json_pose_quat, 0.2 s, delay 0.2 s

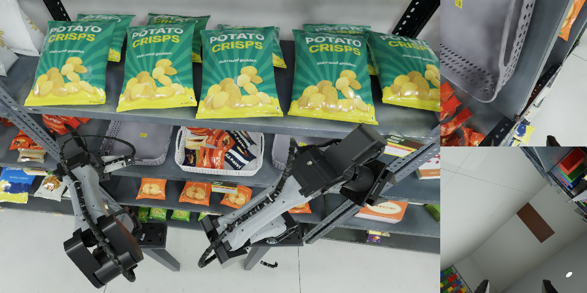R 10 -438 358, -11 -87 -47, 64 -43 63, 39. L 209 335 142, 52 14 -84, -83 -17 -54, 39. Camera -197 -61 865, 55 0 -84, -1 -100 -1
{"right": {"position": [0.010, -0.438, 0.358], "rotation": [0.463, 0.814, 0.269, -0.223], "gripper": 0.039}, "left": {"position": [0.209, 0.335, 0.142], "rotation": [0.227, -0.748, 0.602, -0.163], "gripper": 0.039}}

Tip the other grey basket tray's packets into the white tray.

{"right": {"rotation": [0.464, 0.814, 0.269, -0.223], "gripper": 0.040}, "left": {"position": [0.202, 0.335, 0.139], "rotation": [0.216, -0.765, 0.585, -0.161], "gripper": 0.040}}
